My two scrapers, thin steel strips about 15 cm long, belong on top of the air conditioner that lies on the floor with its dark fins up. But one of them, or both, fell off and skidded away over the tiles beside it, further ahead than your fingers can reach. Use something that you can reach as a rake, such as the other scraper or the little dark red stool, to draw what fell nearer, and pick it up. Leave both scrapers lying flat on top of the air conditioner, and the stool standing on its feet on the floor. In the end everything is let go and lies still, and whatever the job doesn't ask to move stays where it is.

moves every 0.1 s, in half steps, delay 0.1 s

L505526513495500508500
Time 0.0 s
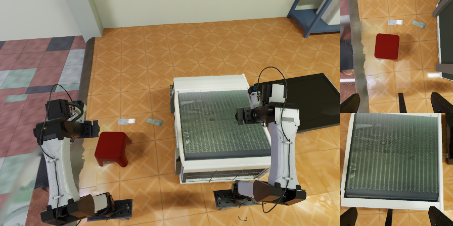C556 R579667355495586550600500510092 L406669343498587549600499506092

L508554525492502515500
L509572533490500521500
L500550520492496515500
L498550520492492517500
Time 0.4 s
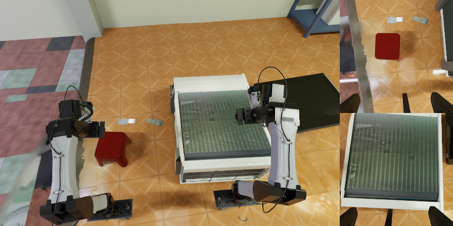C556 R579667355495586550600500510092 L409678347495589545600505500092

L499556528494492521500
L505572533491492525500
L496554522492490519500
L494552519494490519500
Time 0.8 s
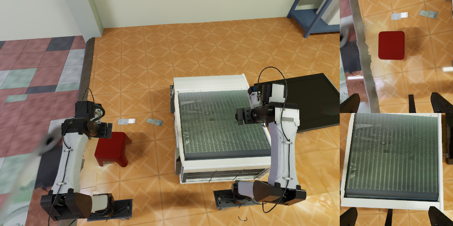C556 R579667355495586550600500510092 L411688352486590541599515499092

L497556526498490522500
L505572529493492525500
L500556518494492519500
L498552518496490522500
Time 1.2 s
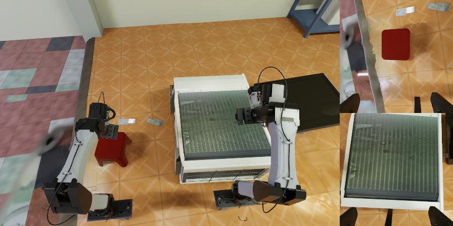C556 R579667355495586550600500510092 L413699356477590538597526498092

L502554522500492524500
L509572525497492526500
L501554514496492520500
L499552514500490522500
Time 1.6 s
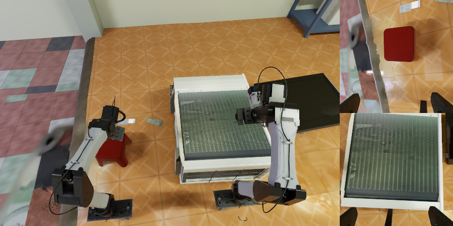C556 R579667355495586550600500510092 L415709359468588535593536496092

L502554522504492524500
L509572525501494528500
L501554512498492522500
L497550514500492522500
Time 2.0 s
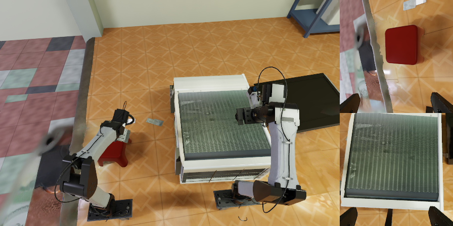C556 R579667355495586550600500510092 L417720363458584534589546495092

L498552524506492525500
L504572524503494528500
L499554510500494524500
L495550512502494524500
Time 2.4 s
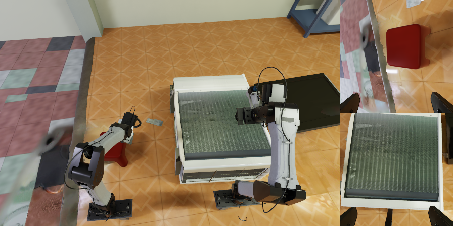C556 R579667355495586550600500510092 L419731366449579534583555494092

L496550524508494525500
L500570524505496529500
L497552512502494522500
L497550510504496522500
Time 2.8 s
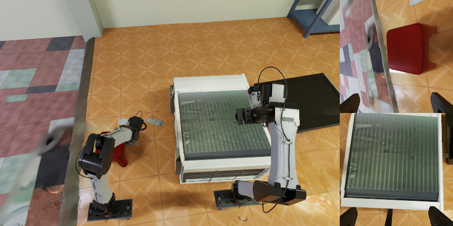C556 R579667355495586550600500510092 L420742369441574533576564494092

L500552520508496525500
L504568522505498529500
L502546516506498523500
L511534529514498522500
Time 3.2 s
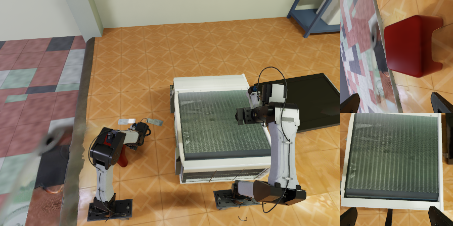C556 R579667355495586550600500510092 L420755369433567531568572490092

L520534538520500522500
L527556535515502526500
L518538524512502519500
L515536528516502520500
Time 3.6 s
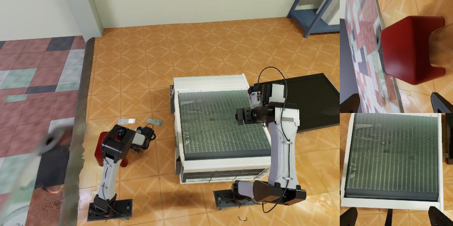C556 R579667355495586550600500510092 L423765371427560534560579488092

L518538536520502522500
L523558534517504526500
L516540522514502522500
L499538526516500522500
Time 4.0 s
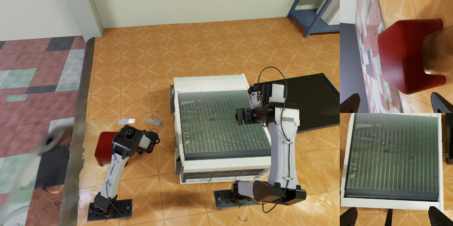C556 R579667355495586550600500510092 L425776373423551538551585488092

L488540535518498522500
L482552534516498524500
L482540520508498521500
L476528518506496519500
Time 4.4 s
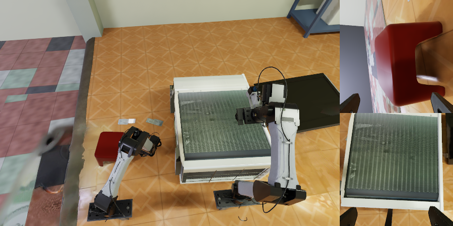C556 R579667355495586550600500510092 L425786375420543542543590491092

L472516521510494517500
L470516521511494515500
L471516513507494515500
L476514514505494513500
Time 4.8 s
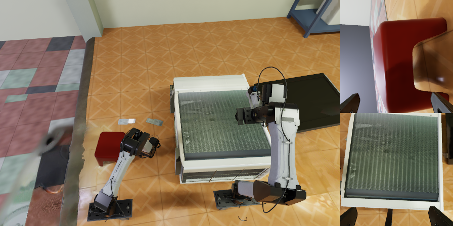C556 R579667355495586550600500510092 L421791376417537541537592493092

L480508514507496511500
L482506516507496509500
L483506512505496511500
L483508512505496511500
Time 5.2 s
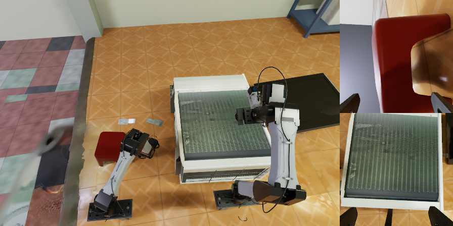C556 R579667355495586550600500510092 L419794377415534540534594493092

L483508512507494509500
L485502513507496507500
L489496511508496505500
L491494509506496505500
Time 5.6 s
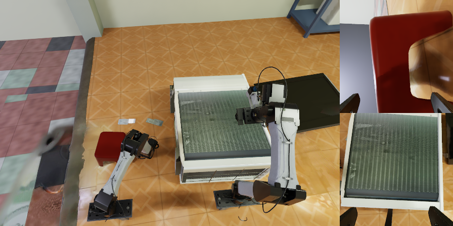C556 R579667355495586550600500510092 L418796377414533540533594493092

L491494507506496505500
L491494507506496505500
L491494509508496505500
L491494509508496505500
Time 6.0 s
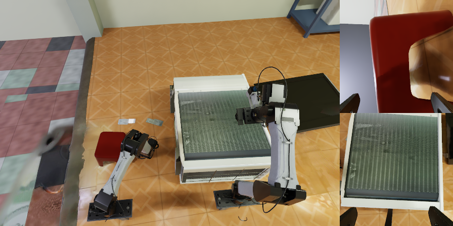C556 R579667355495586550600500510092 L418796377414532540532594493092

L493494509508496505500
L493494509508496505500
L493494509508496505500
L491496507506496503500
L491496507506496503500
L491496507506496503500
L491496507506496503500
L478500514506496503500
L466504519506496503500
L458508518
L455512511493500507500
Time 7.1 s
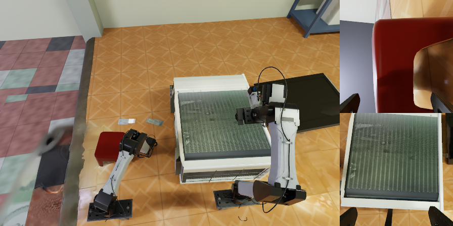C556 R579667355495586550600500510092 L415796380414531540533594500092

L455516503489502509500
L456520498485502509500
L456522496481502508500
L456524498483502504500
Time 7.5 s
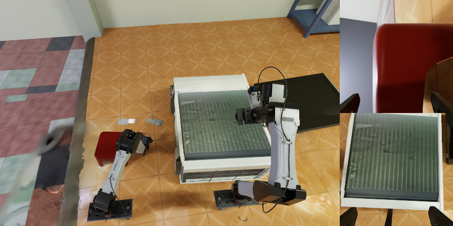C556 R579667355495586550600500510092 L408797384413528540532595503092

L472520497486504503500
L486516495488504501500
L499512494490504501500
L503510494494504499500
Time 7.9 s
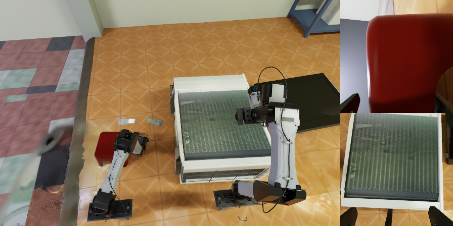C556 R579667355495586550600500510092 L403798385412528538530595499092

L503510494494502499460
L503510494496502500460
L503510494498502498460
L504514496496504496460
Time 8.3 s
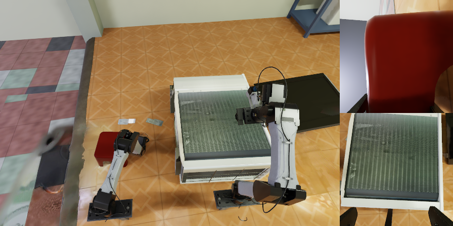C556 R579667355495586550600500510092 L403797384411527538528596498064

L504514496496504496460
L504514496496504496460
L504482496496504496490
L504452496496504496490
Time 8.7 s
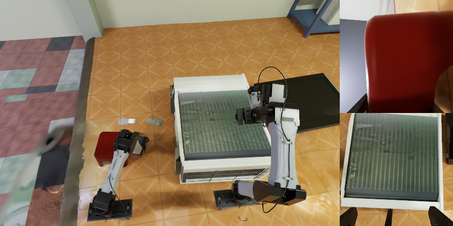C556 R579667355495586550600500510092 L403797384411527538528596498064

L504416500497504492490
L506390517501502490490
L505364531508500483460
L500348536512496477460
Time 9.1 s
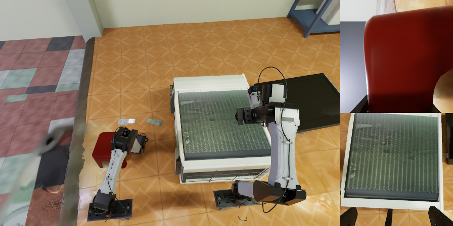C556 R579667355495586550600500510092 L402788381412531536530595490058

L496344536517492468460
L494342536524486460460
L498366536529480457460
L502394538531476455460
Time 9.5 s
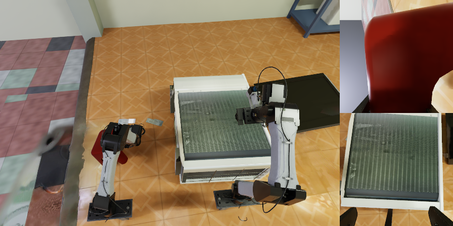C556 R579667355495586550600500510092 L402770383418549531546587485056

L511426547533474453490
L518440560535474453490
L521444567535472453490
L521446570535470455490
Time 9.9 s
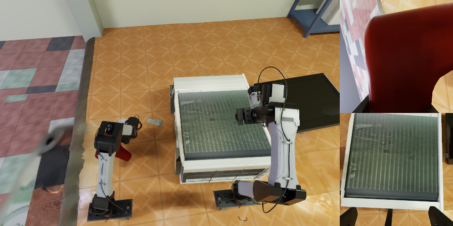C556 R579667355495586550600500510092 L403767383429567521567574492056

L519452566535466455490
L516460558531464457490
L513468546528462459490
L510476535526462460490
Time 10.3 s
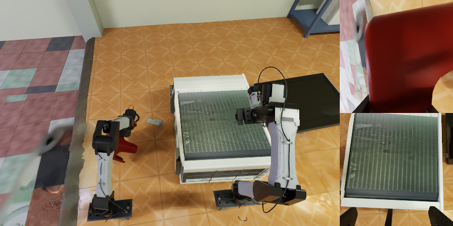C556 R579667355495586550600500510092 L407764389443581516582556509056

L509480529526460464490
L507482527524458464490
L511484533526456466490
L514488540529456469490
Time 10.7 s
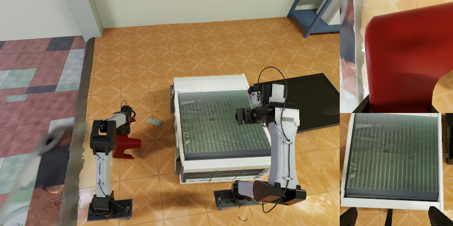C556 R579667355495586550600500510092 L408764390457589512588539528056

L519494546529456471490
L523496549527458473490
L519492546524466478490
L518488542520472482490
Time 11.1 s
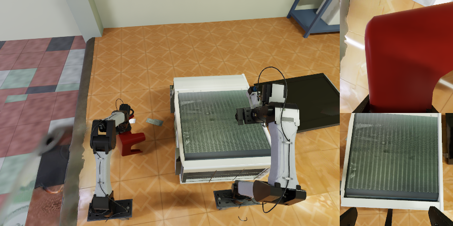C556 R579667355495586550600500510092 L411767394467594513585523548056

L514484540520476486490
L512484541517478488490
L512482539517480490490
L512482539517482492490
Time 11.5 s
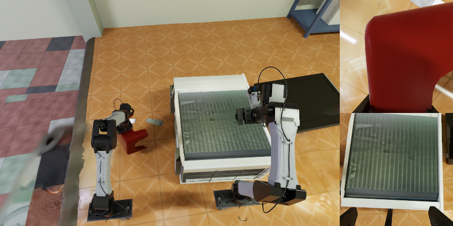C556 R579667355495586550600500510092 L413769396472595513580516558056

L512482537517484492490
L512480537517486492490
L508478535515490493490
L506474535515492495490
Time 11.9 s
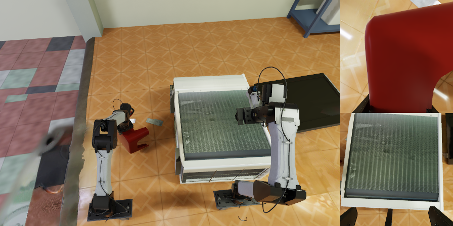C556 R579667355495586550600500510092 L414770397474596513577512563056

L505472535514494497490
L505472533512496499490
L505472533512496499490
L505472533512496499490
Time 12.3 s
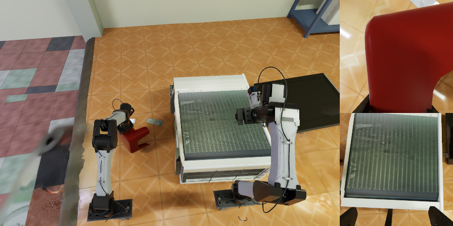C556 R579667355495586550600500510092 L414770398475596514576511564056

L505474529512496499490
L503474528512498499490
L503474526510498499490
L503474526510498499490
L503474526510498499490
L503474526510498499490
L503474526510498499490
L503474526510498499490
L503474526510498499490
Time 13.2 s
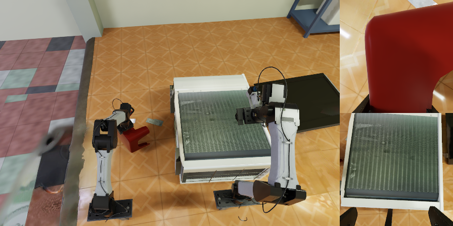C556 R579667355495586550600500510092 L414770399475596514576510565056

L504476524510498499490
L502482516508498499490
L503488510
L503488508
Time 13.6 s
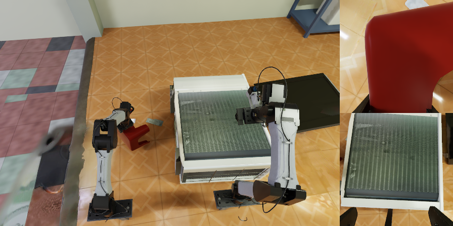C556 R579667355495586550600500510092 L414768401475595516575508565056

L503488508
L503488508
L503488508
L503488508
L501488506
L501488506
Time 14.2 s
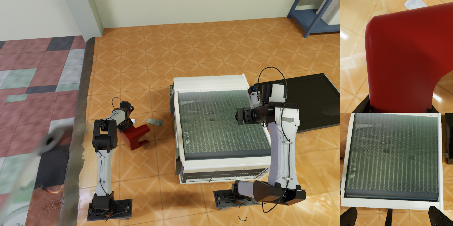C556 R579667355495586550600500510092 L414768401475595517575508566056

L501488506
L501488506
L501488506
L501488506
L501488506
L502490504
L502490504
L502490504
L502490502
L502490502
L502490502
L502490502
L502490502
L502490502
L502490502
L514500518505488492490
L527512531510474485490
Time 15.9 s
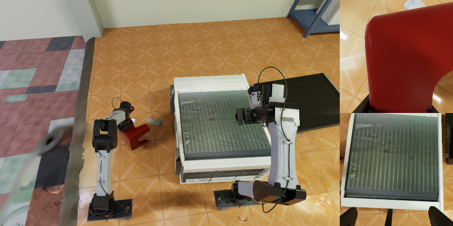C556 R579667355495586550600500510092 L415768401476595518575507566056

L535522548516464478490
L541546546517460476490
L550570537515462473490
L557578534517462474490
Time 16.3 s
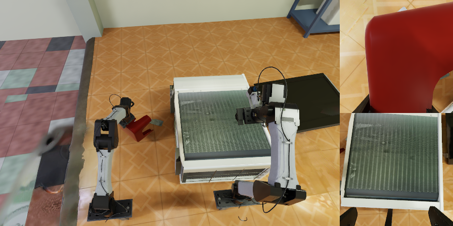C556 R579667355495586550600500510092 L418766411481594527563491577056

L558570540521464474490
L557560548525466474490
L547554551529468477490
L535554548528468479490
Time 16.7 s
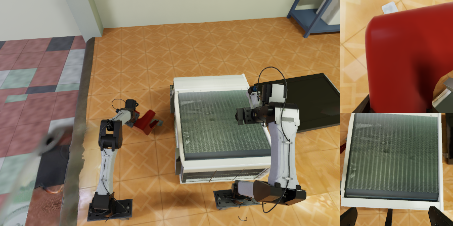C556 R579667355495586550600500510092 L427772419487591539546471584056

L526558543526468479490
L520564538526470481490
L526568539530474483490
L532566539532476485490
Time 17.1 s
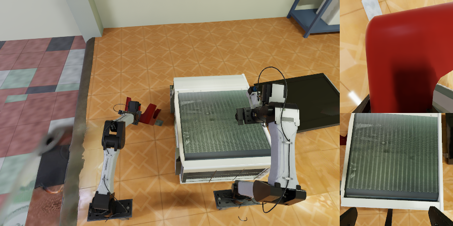C556 R579667355495586550600500510092 L431775429490582556529448581056

L549568535531480487490
L561570532533484489490
L544558519521488492490
L547556511519490494490
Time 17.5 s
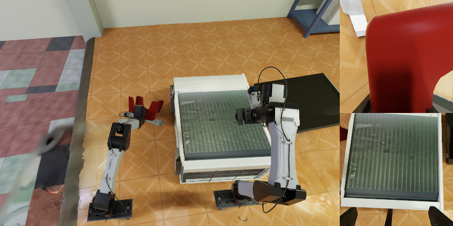C556 R579667355495586550600500510092 L439781437491569572518430569056

L553550517525490492490
L536540518523490494490
L522564502510494497490
L508584497504496500490
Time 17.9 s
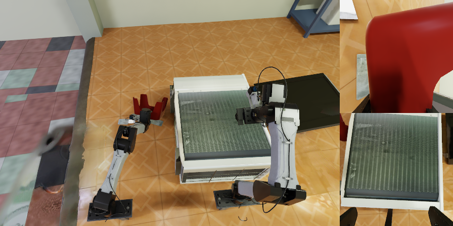C556 R579667355495586550600500510092 L448786440492560579513422561056

L498588498504494502490
L493586491
L491574493
L494562497
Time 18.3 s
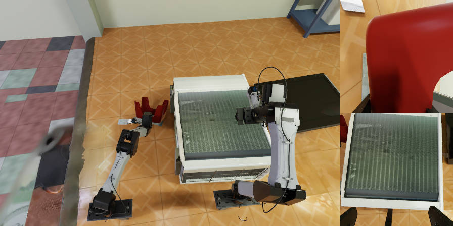C556 R579667355495586550600500510092 L449796440491559581512420559055

L495556491
L494552483
L494550479494500501490
L492550479494500501490
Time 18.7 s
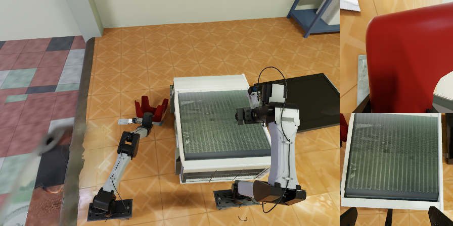C556 R579667355495586550600500510092 L449797442491556582512419557055

L491546453488500503490
L489540429481500504490
L484532402473500505490
L487522394471502507490
L491526415475502506490
